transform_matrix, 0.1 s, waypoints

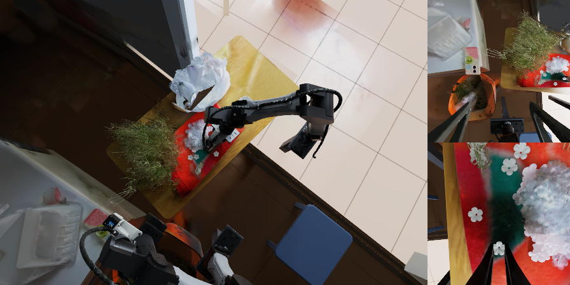R 286 -46 28, 3 37 -93, 99 -10 -1, 19. L 274 352 300, 46 0 -89, -2 -100 -1, 93. Camera 183 116 1089, 10 -13 -99, -78 -63 0
right matrix: 0.097 0.995 0.031 0.286 0.923 -0.102 0.372 -0.046 0.373 -0.008 -0.928 0.028; gripper: 0.019
left matrix: 0.888 -0.020 0.460 0.274 -0.020 -1.000 -0.004 0.352 0.460 -0.006 -0.888 0.300; gripper: 0.093

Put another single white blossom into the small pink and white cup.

right matrix: 0.204 0.977 0.060 0.286 0.912 -0.212 0.351 -0.056 0.355 -0.017 -0.935 0.086; gripper: 0.017
